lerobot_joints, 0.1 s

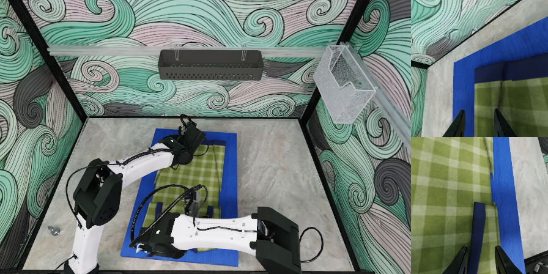R joints 80 106 82 -86 39 85, 152 -56 149, 58 -37 -73, -9 -91 39, 33. L joints -40 122 98 -34 -46 -2, 465 68 147, 74 31 -59, -13 -80 -59, 33. Camera -117 -55 885, 64 0 -77, 0 -100 1
{"right_j1.pos": 79.9, "right_j2.pos": 105.8, "right_j3.pos": 82.0, "right_j4.pos": -86.0, "right_j5.pos": 39.1, "right_j6.pos": 84.6, "right_grip.pos": 35, "left_j1.pos": -40.3, "left_j2.pos": 121.9, "left_j3.pos": 97.6, "left_j4.pos": -34.1, "left_j5.pos": -46.2, "left_j6.pos": -2.4, "left_grip.pos": 36}

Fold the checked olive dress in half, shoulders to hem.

{"right_j1.pos": 80.7, "right_j2.pos": 95.7, "right_j3.pos": 83.6, "right_j4.pos": -86.2, "right_j5.pos": 40.9, "right_j6.pos": 85.5, "right_grip.pos": 37, "left_j1.pos": -39.8, "left_j2.pos": 118.7, "left_j3.pos": 105.4, "left_j4.pos": -43.6, "left_j5.pos": -41.0, "left_j6.pos": -5.0, "left_grip.pos": 37}
